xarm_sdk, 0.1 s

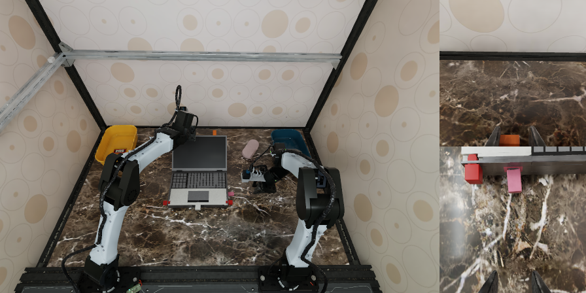R 325 -225 57, -1 47 -88, 100 0 -1, 32. L 583 85 146, 78 1 -62, 1 -100 0, 25. Camera -129 -50 875, 65 -2 -76, -1 -100 2
right.set_servo_cartesian([325.1, -225.4, 57.0, -179.5, -27.9, 90.0])
right.set_gripper_position(289)
left.set_servo_cartesian([583.0, 85.3, 146.1, -179.8, -51.6, 0.5])
left.set_gripper_position(228)

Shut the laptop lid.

right.set_servo_cartesian([325.1, -225.4, 56.9, -179.5, -27.9, 89.9])
right.set_gripper_position(294)
left.set_servo_cartesian([582.7, 86.6, 142.0, -179.5, -50.9, -0.6])
left.set_gripper_position(182)
